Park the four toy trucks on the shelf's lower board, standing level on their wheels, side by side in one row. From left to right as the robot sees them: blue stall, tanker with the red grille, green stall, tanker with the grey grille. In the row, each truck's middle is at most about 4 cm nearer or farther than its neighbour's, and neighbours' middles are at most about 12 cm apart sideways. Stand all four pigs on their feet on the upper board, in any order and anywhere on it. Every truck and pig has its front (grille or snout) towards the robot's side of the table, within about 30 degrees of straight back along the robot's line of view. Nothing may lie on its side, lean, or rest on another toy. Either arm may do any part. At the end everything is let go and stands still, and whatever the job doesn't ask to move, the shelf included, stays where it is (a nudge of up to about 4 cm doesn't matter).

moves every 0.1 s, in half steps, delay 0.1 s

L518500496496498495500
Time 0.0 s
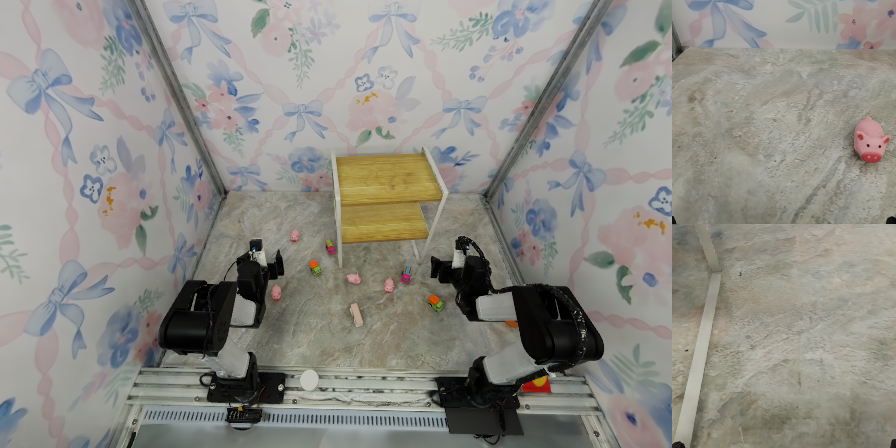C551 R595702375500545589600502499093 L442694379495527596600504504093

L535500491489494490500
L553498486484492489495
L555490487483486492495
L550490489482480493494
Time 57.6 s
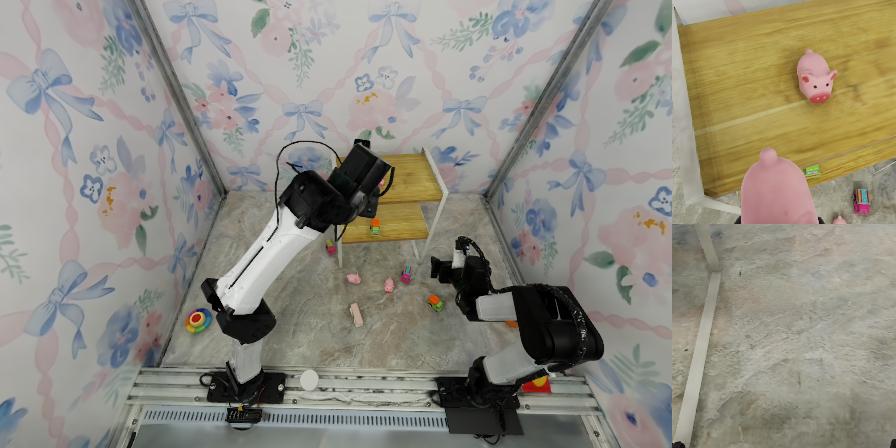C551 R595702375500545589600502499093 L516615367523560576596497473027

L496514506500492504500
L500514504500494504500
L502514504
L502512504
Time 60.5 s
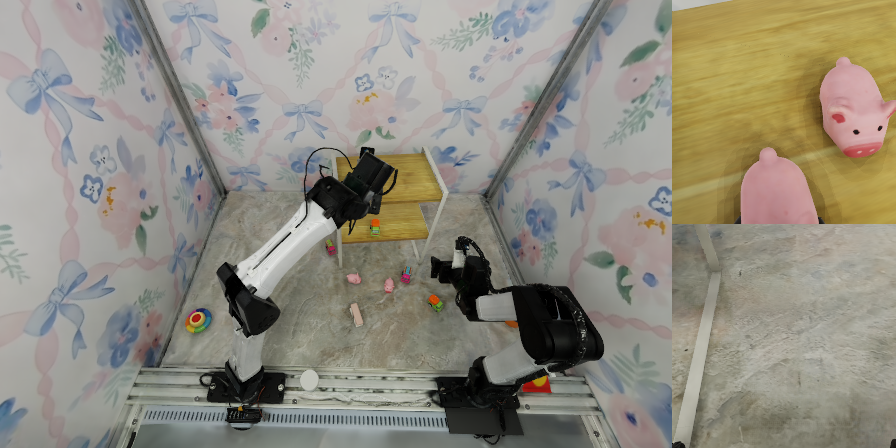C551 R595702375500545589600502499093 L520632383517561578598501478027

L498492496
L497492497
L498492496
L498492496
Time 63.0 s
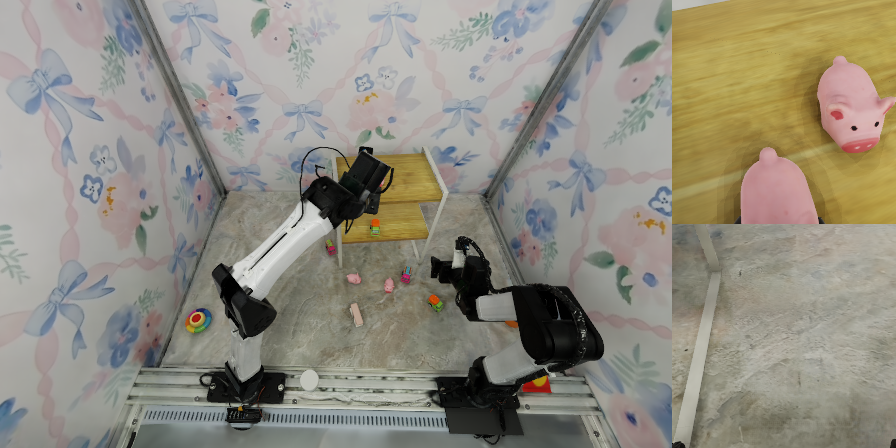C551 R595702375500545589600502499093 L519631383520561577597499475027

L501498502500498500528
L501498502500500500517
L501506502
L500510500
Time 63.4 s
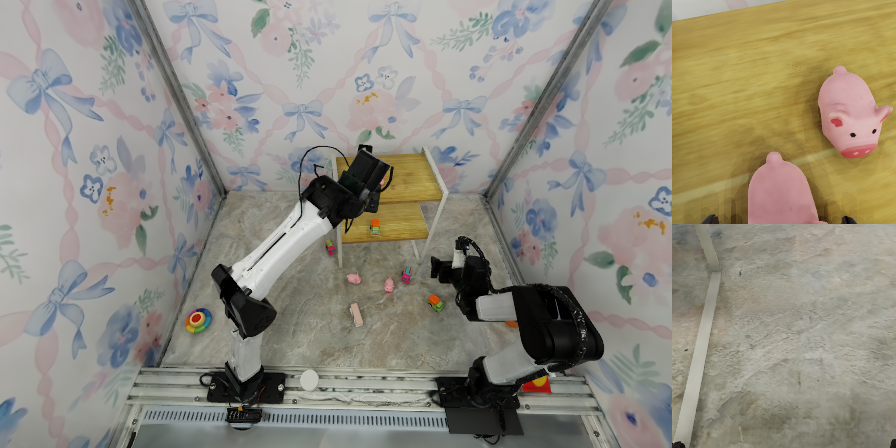C551 R595702375500545589600502499093 L519630383520560578597499476054

L502510499
L499498494
L499486487
L496472471
L492468458
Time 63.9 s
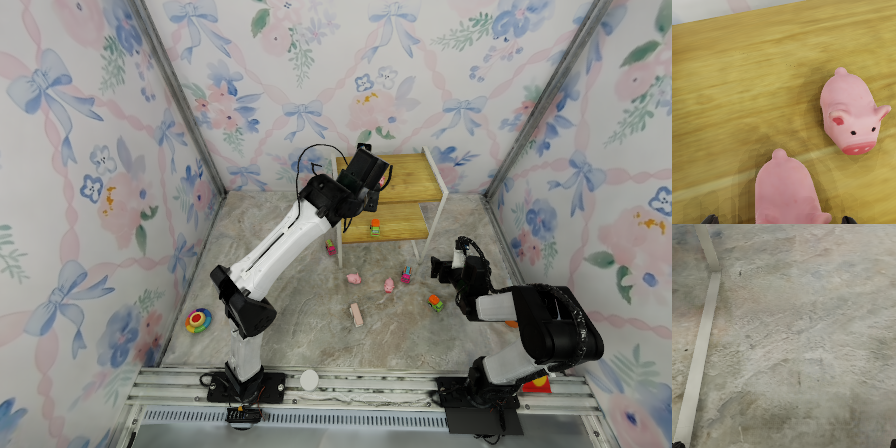C551 R595702375500545589600502499093 L518627382520559578597499476054

L492486438495500504500
L486492423493500505500
L470492417495502504500
L459492417497502503500
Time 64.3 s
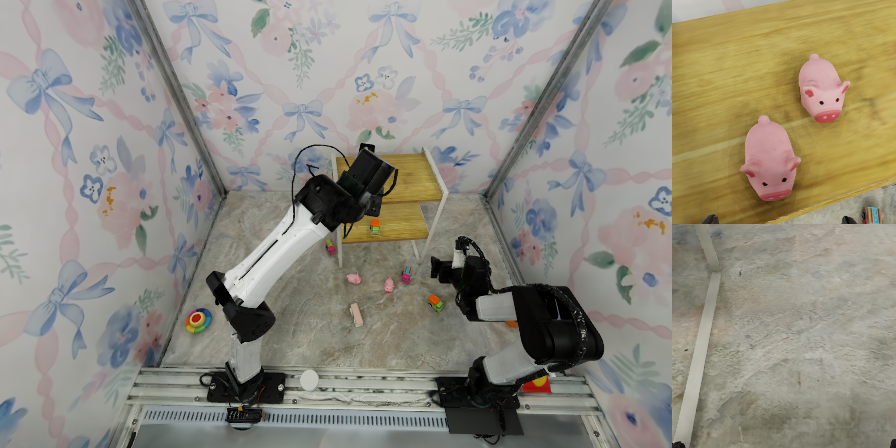C551 R595702375500545589600502499093 L519623373522560577596499473054

L451506434497508503500
L456520449497516503500
L460536469497524503506
L469540483498532501506
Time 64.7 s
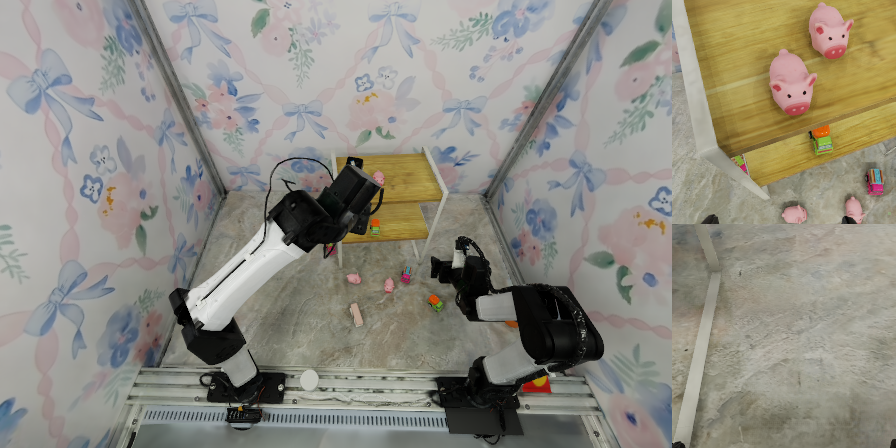C551 R595702375500545589600502499093 L510623360524562575595501469056

L473544494499538498505
L479548496501544497500
L488552499505548496500
L495556502508550492500
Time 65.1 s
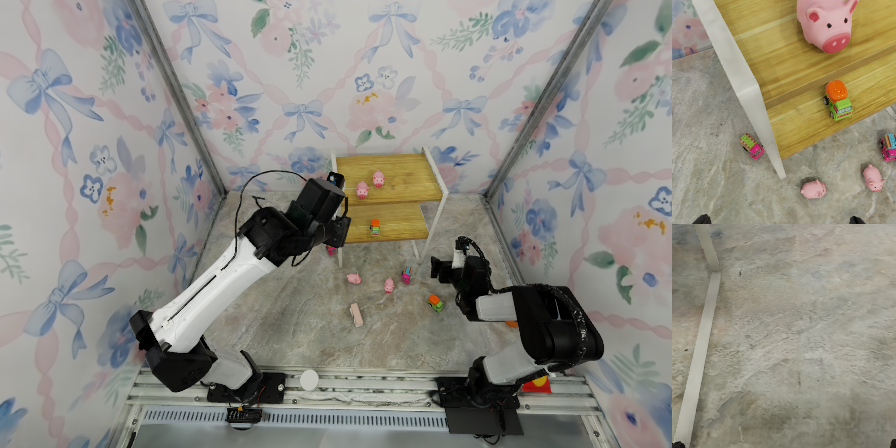C551 R595702375500545589600502499093 L500632358532565569590502457061

L499560507509550492506
L500560511513548490506
L505558515516546486505
L505554517518544486500
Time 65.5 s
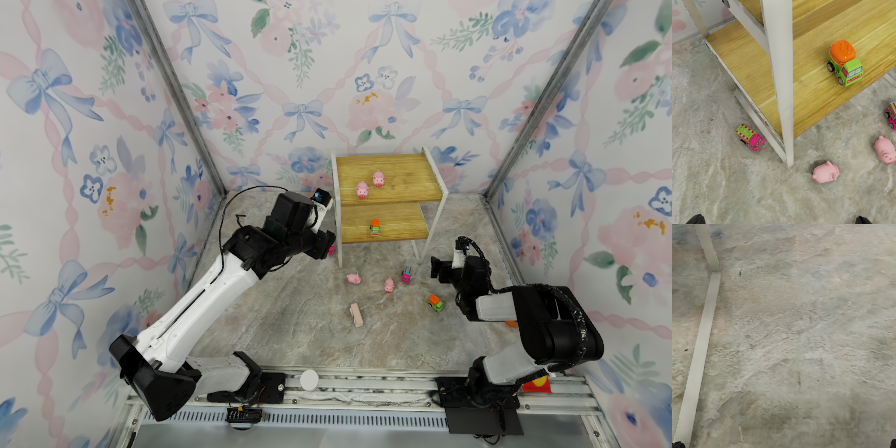C551 R595702375500545589600502499093 L494643359541565564583501445066

L509550525520542485500
L508548529521542484500
L510548533521540484500
L508550534520540485500
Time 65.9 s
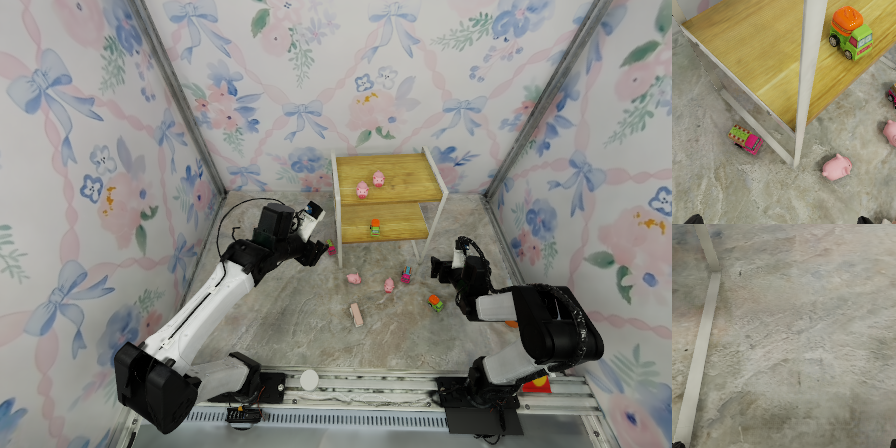C551 R595702375500545589600502499093 L489657363553562558574500433068

L510552537520540485505
L508560538517538484505
L505562537517538484500
L505558535517538484500
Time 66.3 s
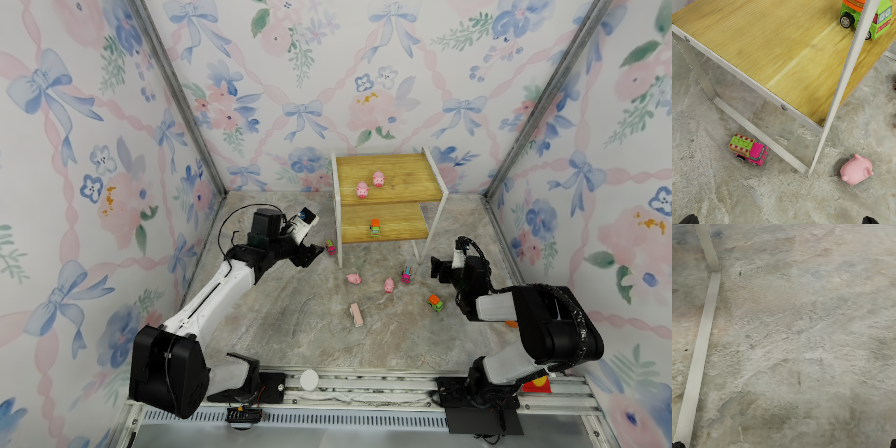C551 R595702375500545589600502499093 L486668369562557554566499425072

L505556535518536486500
L504558533518536486500
L503560531517536484500
L498562531515536485500
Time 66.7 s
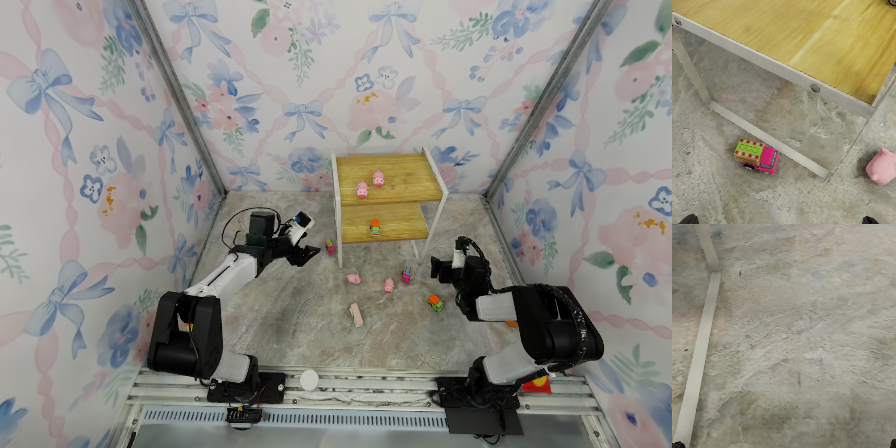C551 R595702375500545589600502499093 L484678376569553549559499419072

L498562529514534483505
L499556527515534485505
L506528519515528485500
L506514519516526486500
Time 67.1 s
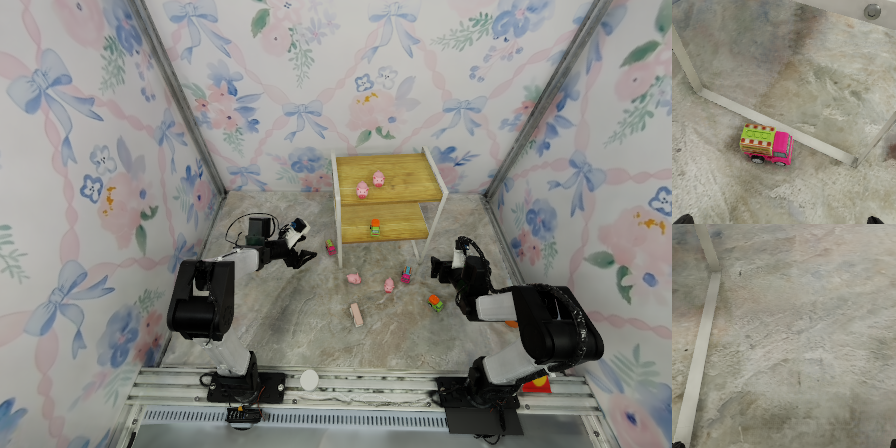C551 R595702375500545589600502499093 L481691382576549542550497413076

L506508519516524486500
L504514518511522486500
L502520510508520488500
L502518505505518487500
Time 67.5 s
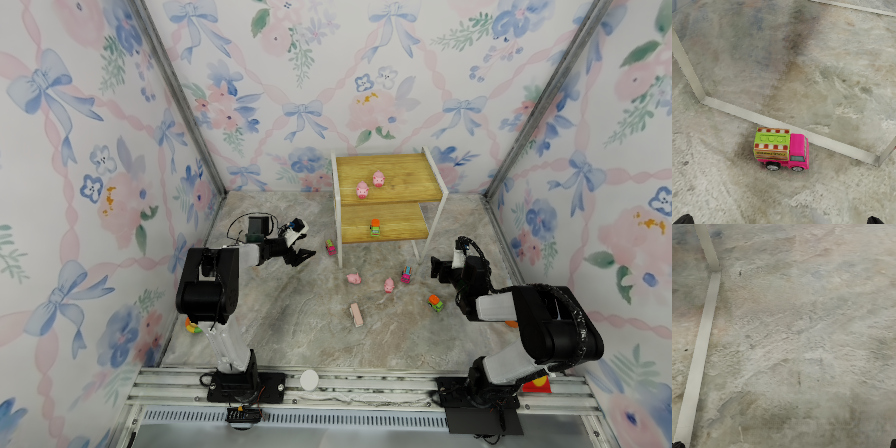C551 R595702375500545589600502499093 L480696386580545539543500410077

L503512503506516489500
L503510503506516489500
L505506498504514489500
L504506498503514488500
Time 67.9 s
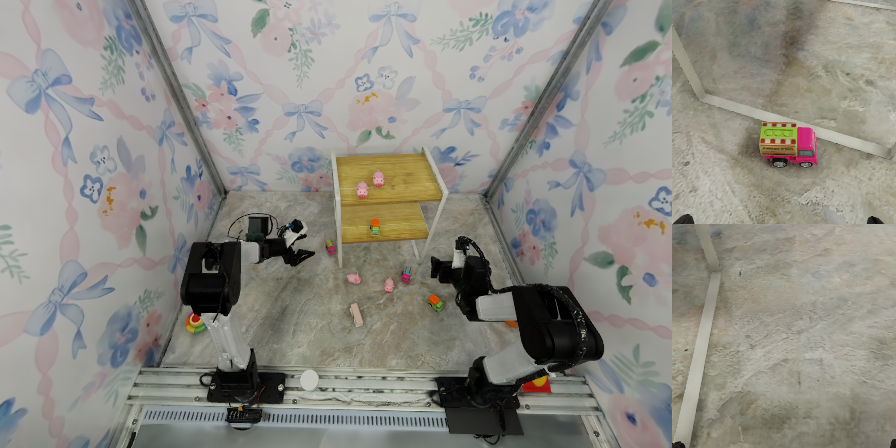C551 R595702375500545589600502499093 L480699388582544536540502408077

L504510498501514488500
L503512501501514488500
L503510497501512488500
L505506491500510489500
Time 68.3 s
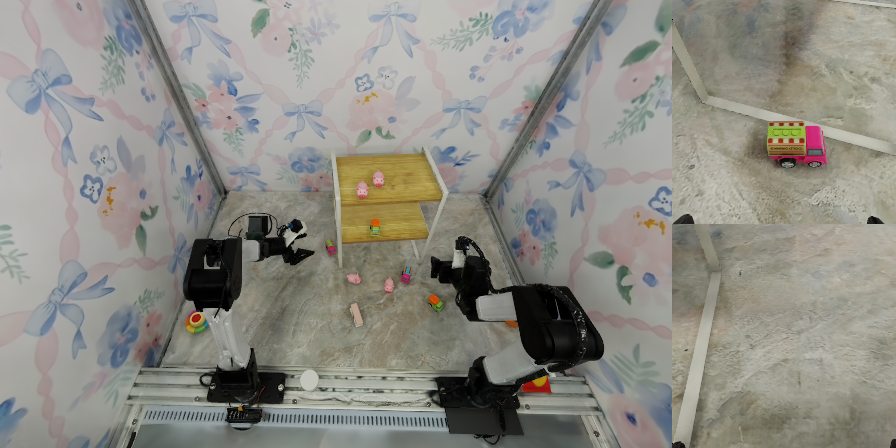C551 R595702375500545589600502499093 L479700390583542535538503407077

L506502489500510489500
L506502489500510489500
L506502489498510490500
L506504489498508490500
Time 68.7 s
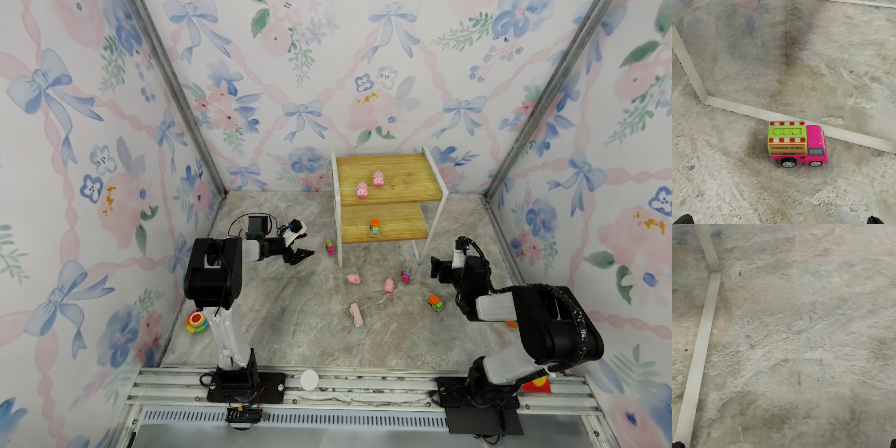C551 R595702375500545589600502499093 L479700390584542535537503407077

L504502489499508492500
L505500491499506494500
L504498494
L503500497
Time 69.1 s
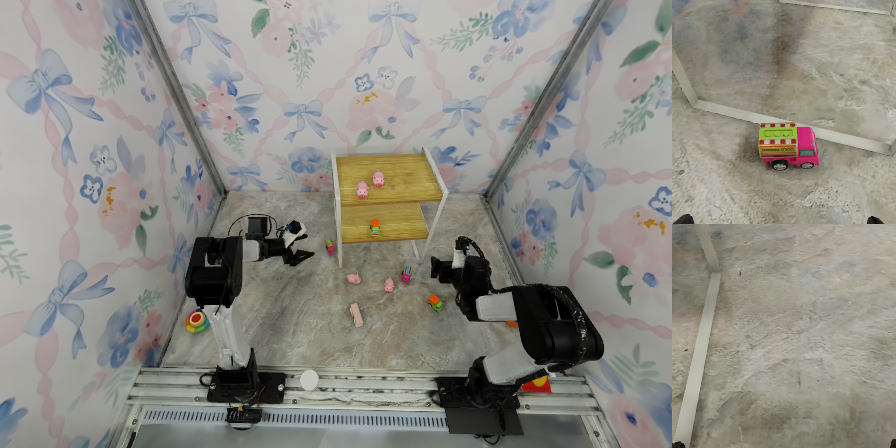C551 R595702375500545589600502499093 L480701389586539532534501406077

hold
hold
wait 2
L514506507
L529510511500496500500
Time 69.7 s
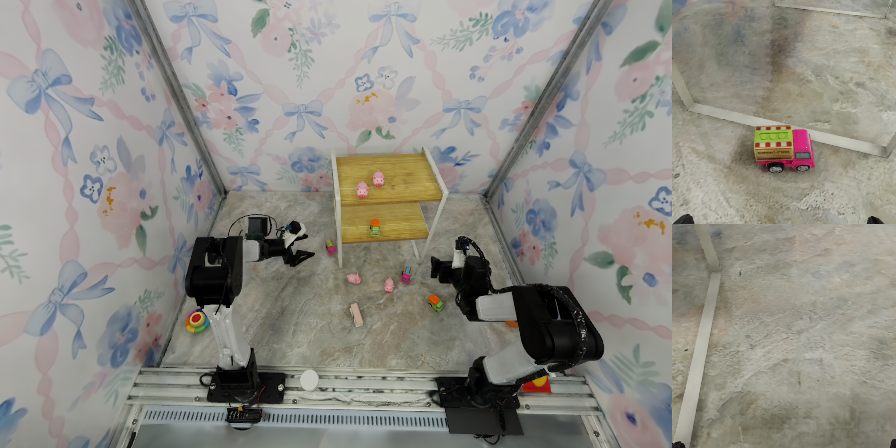C551 R595702375500545589600502499093 L480700389587538531533501406077

L548514516
L561516519498494501500
L564528522496492502500
L558534527497488503500
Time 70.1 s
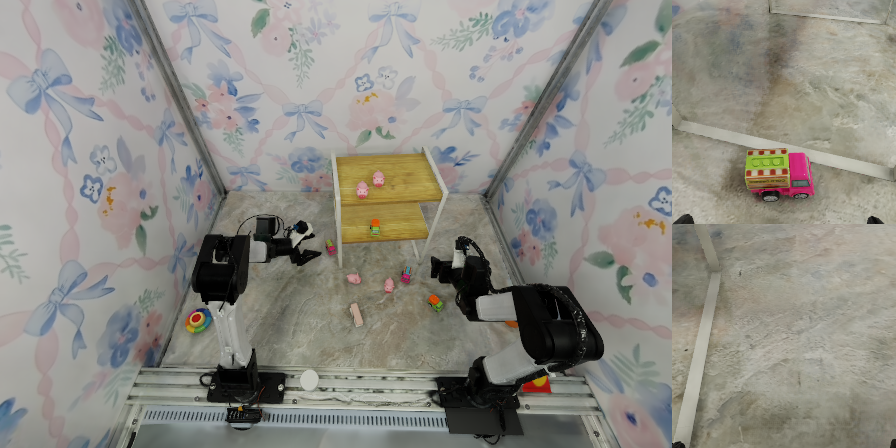C551 R595702375500545589600502499093 L487702390588536530532501405077

L547540532499486503500
L541538534502486504500
L531532535503488503500
L524526535505488502500
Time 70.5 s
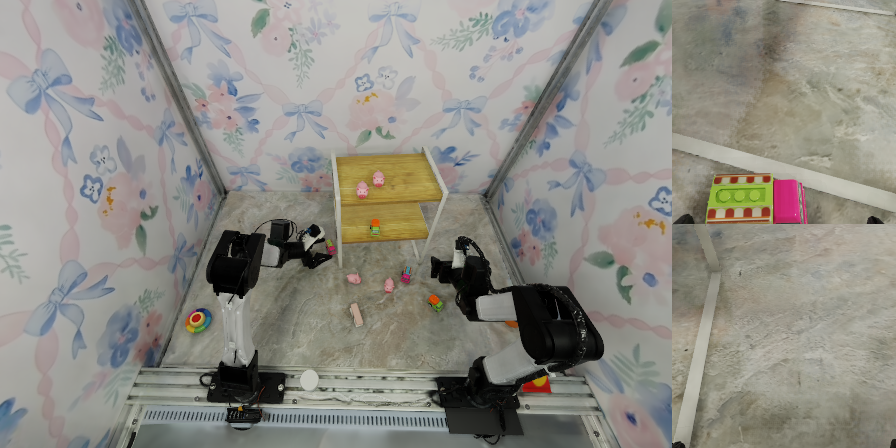C551 R595702375500545589600502499093 L496710391588538530533498406077

L518518531505490502500
L514514527505490502500
L509504520505492502495
L505498517505492502495
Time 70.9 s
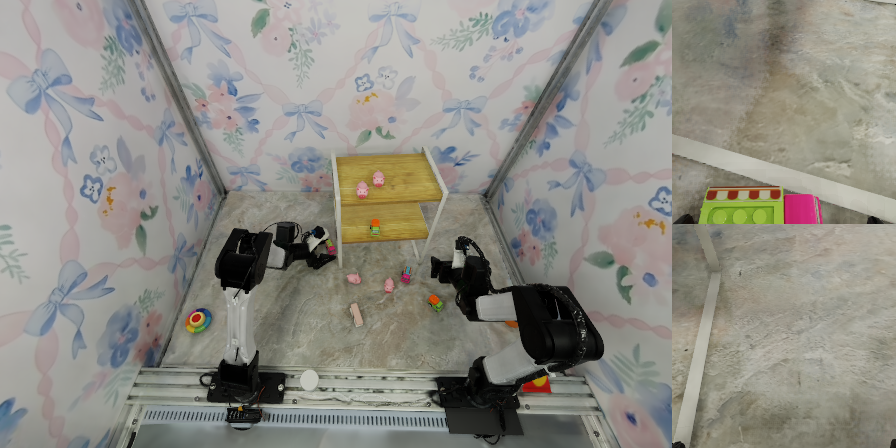C551 R595702375500545589600502499093 L498714394587538531535499406076

L503496516503494503491
L502496514503494503491
L503498512502494504491
L502500510502494504491
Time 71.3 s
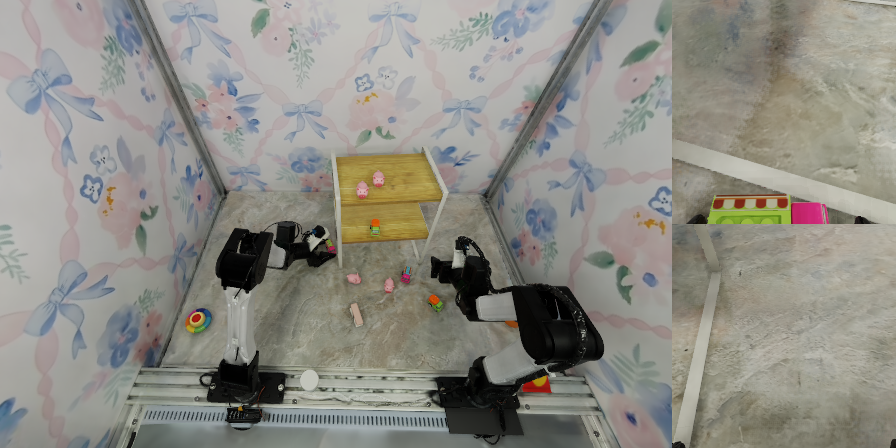C551 R595702375500545589600502499093 L498714395587537532535500406064

L503500507501494502491
L503498507501496502491
L500498504502498499491
L499498503502498499491
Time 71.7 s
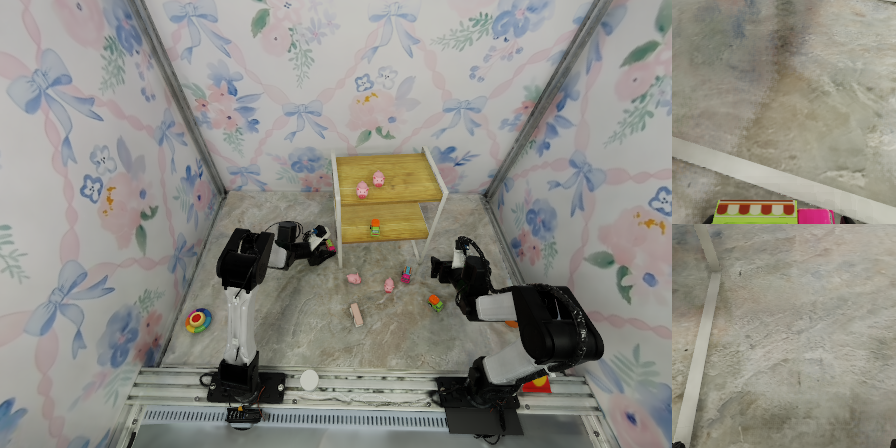C551 R595702375500545589600502499093 L499714395586538534537500407051

L499498503502500499491
L500500500500500500491
L499502498500500500495
L499502498500500500495
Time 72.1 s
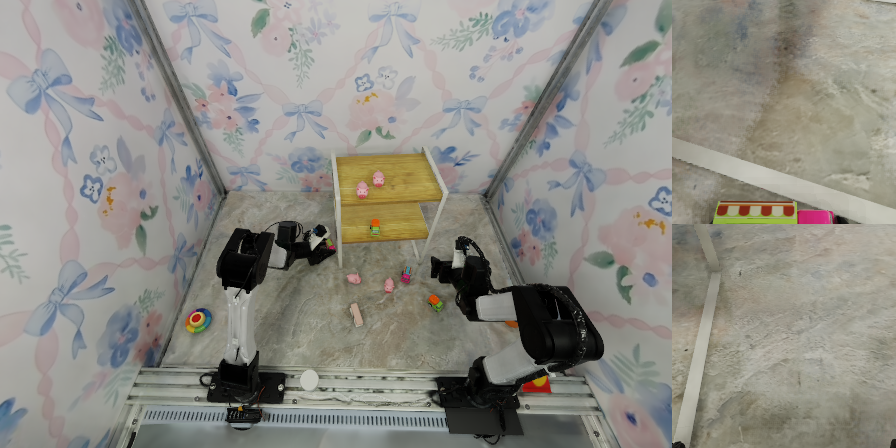C551 R595702375500545589600502499093 L499714396586538535538501407047

L497486497500500500495
L493472494498500501506
L480456489
L469440485
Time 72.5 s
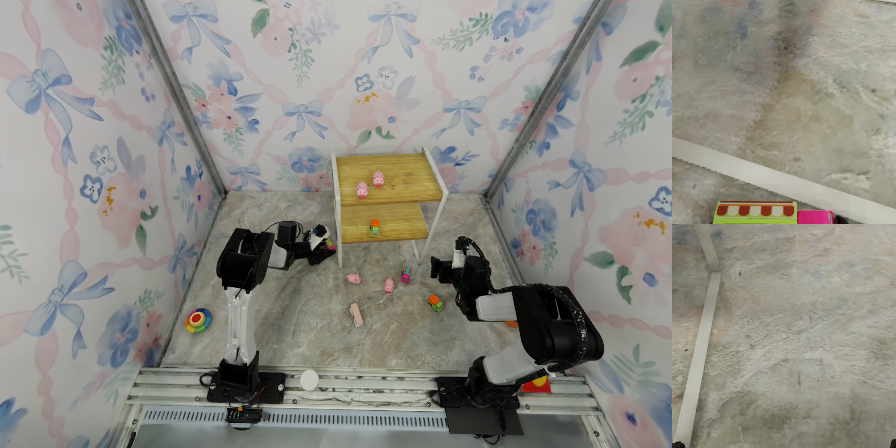C551 R595702375500545589600502499093 L499714396585538535538500407047

L461430482
L453438477
L460454468
L469464464496506500500
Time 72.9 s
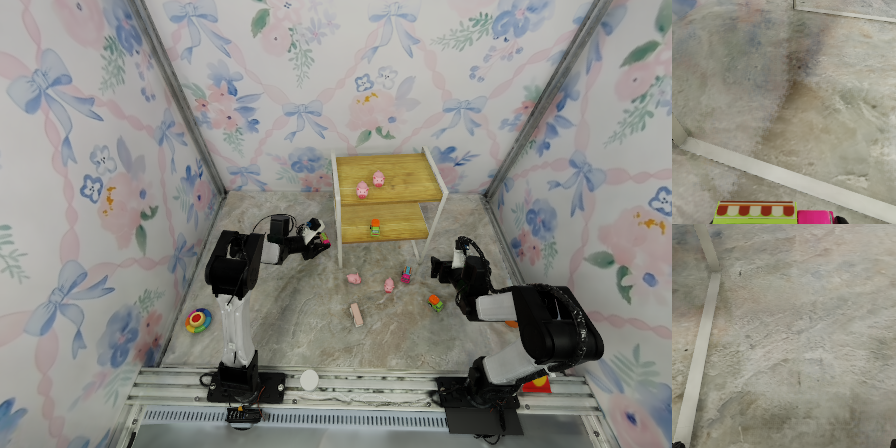C551 R595702375500545589600502499093 L493705397584538538540503408047

L482476464495508498500
L493482470497508497500
L497488473497506497500
L498488477497506497500
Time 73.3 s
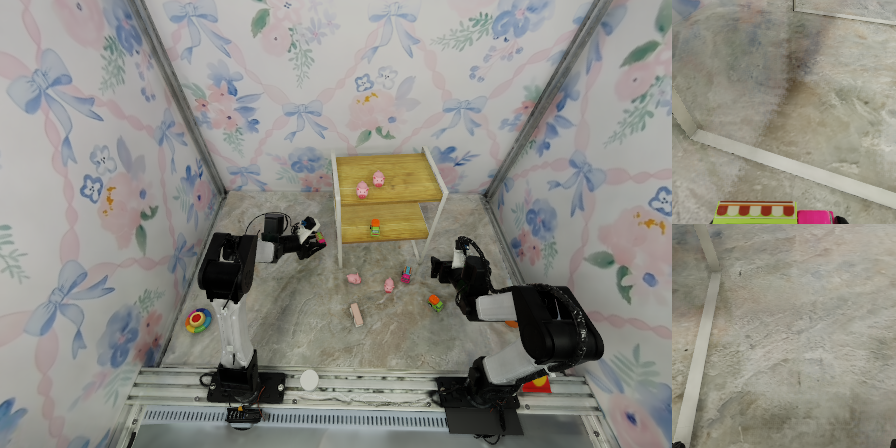C551 R595702375500545589600502499093 L490702395584539537540502408047

L498488477499506498500
L497484479499506498500
L497486484
L498490490
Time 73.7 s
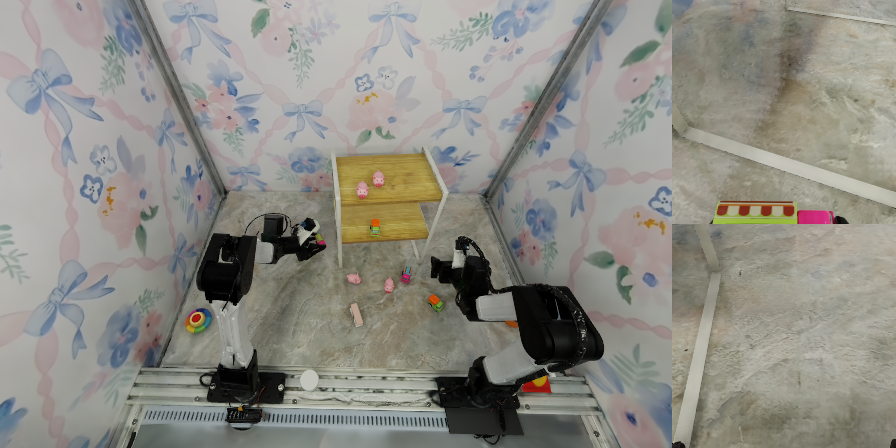C551 R595702375500545589600502499093 L490702393585539536538501408047

L499498494
L500502496
hold
hold
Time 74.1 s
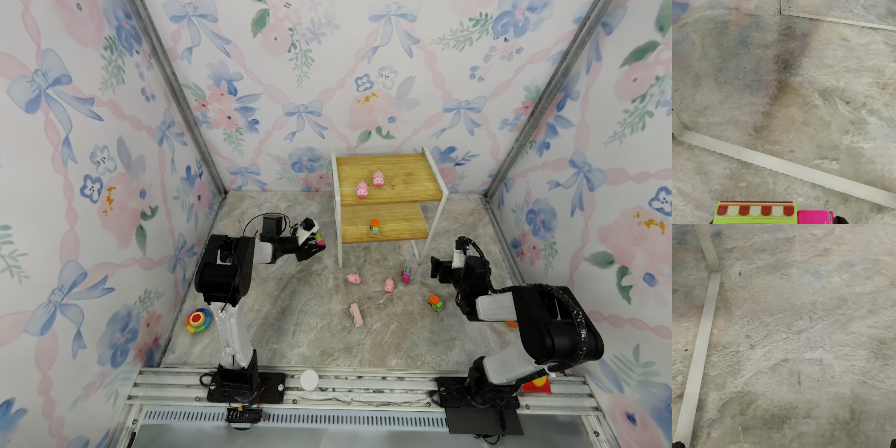C551 R595702375500545589600502499093 L490701392586538534537500407047

hold
hold
L492504486500510500500
L483506472500520500500
L477508462500526500500
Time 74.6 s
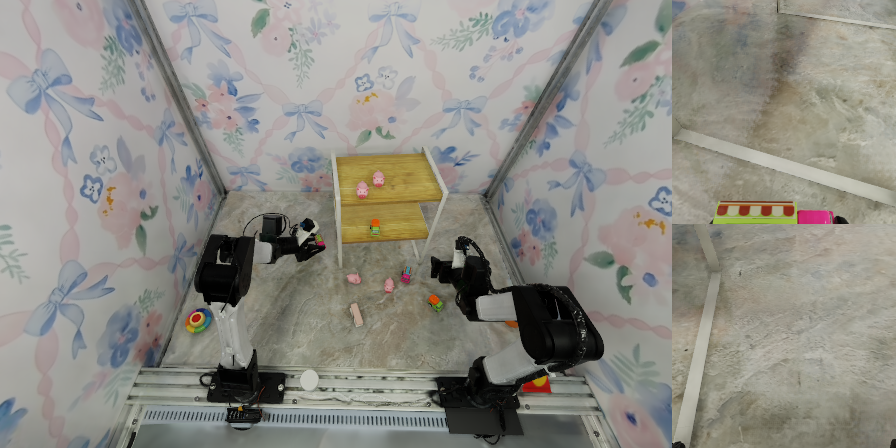C551 R595702375500545589600502499093 L490701391586539534536500407047

L479504461503530501500
L484506463504532500500
L488514464502532499500
L493534468499524498500
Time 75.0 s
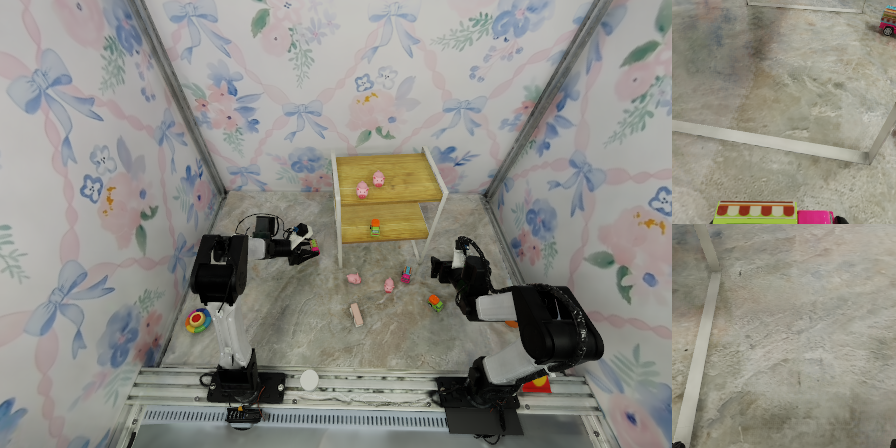C551 R595702375500545589600502499093 L485701386589539523524503403047

L497552473495518498500
L501560478490512498500
L503546488492508497500
L502536495494506496500
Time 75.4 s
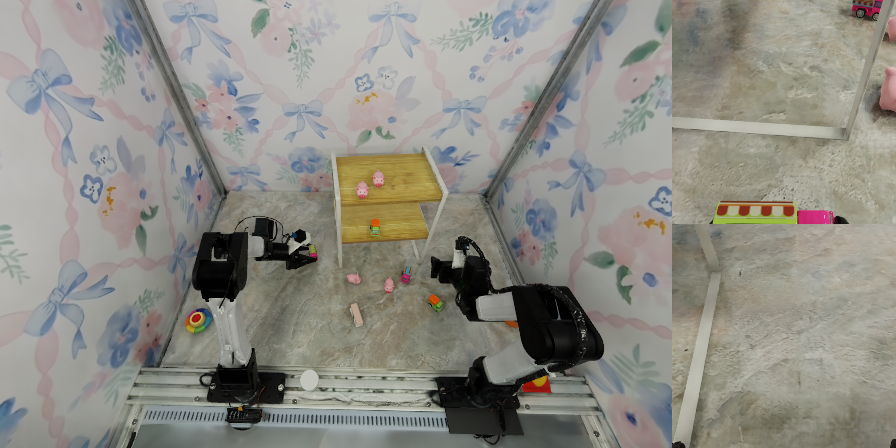C551 R595702375500545589600502499093 L484706383591539516516504401047

L502532499494504496500
L502534499494502496500
L503534501495502498500
L501528502
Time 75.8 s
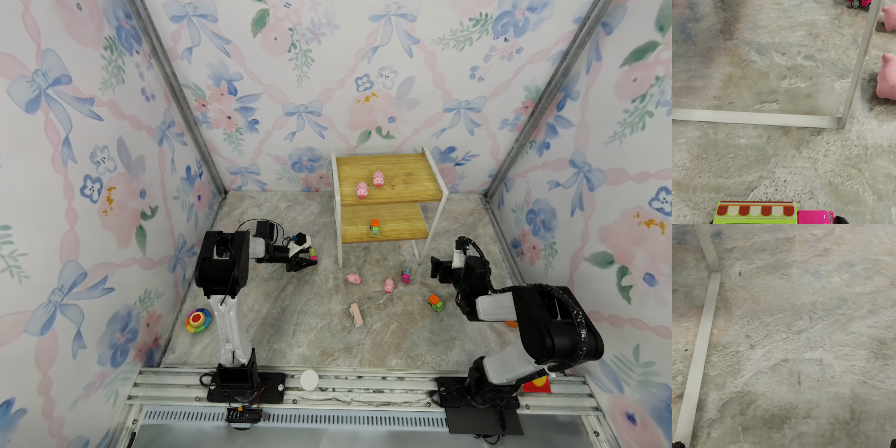C551 R595702375500545589600502499093 L484709382591539514514503401047

L503530501495502498500
L503534501494502496500
L501532502494500496500
L501528502494500496500
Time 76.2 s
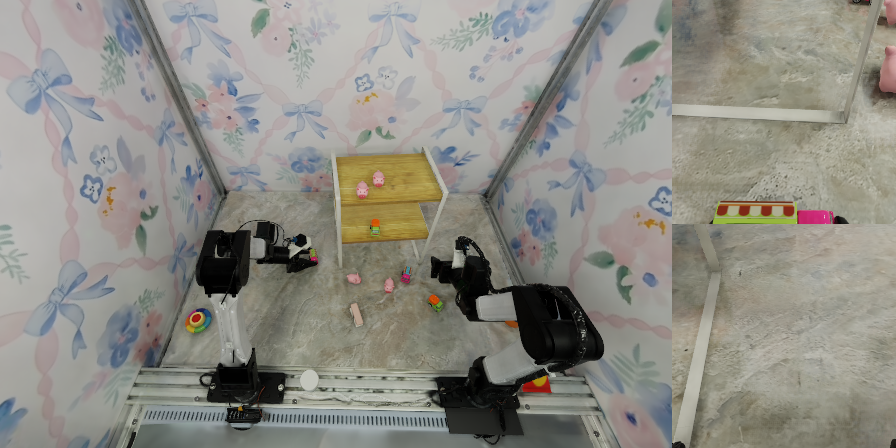C551 R595702375500545589600502499093 L484711382591539514514504401047

L502520499495500498500
L501520497492502497500
L503520497492502497500
L503520497492502497500
